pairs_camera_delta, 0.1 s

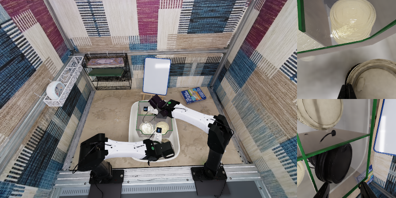R 87 74 874, 3 3 100, 7 -100 2, 39. L 57 283 801, 16 5 99, 97 16 -17, 3. Camera 891, -2 -64 -77

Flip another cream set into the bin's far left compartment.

R: position x=+2 y=-12 z=-27 rotation rx=-2.5 ry=-4.0 rz=+6.0 grip=+1 | L: position x=-2 y=+0 z=+1 rotation rx=+0.3 ry=-0.6 rz=+0.5 grip=-3
